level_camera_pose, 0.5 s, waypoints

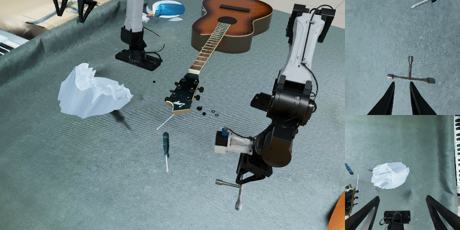R -320 419 960, -22 90 -39, -86 1 52, 95. L 180 643 502, -40 92 -2, 23 13 96, 32. Camera 716, 1 66 75, 100 -1 0
R420605490478590461414501552095 L545661376460592498523513596032

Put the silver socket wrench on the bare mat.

L543662377457590501527512595032
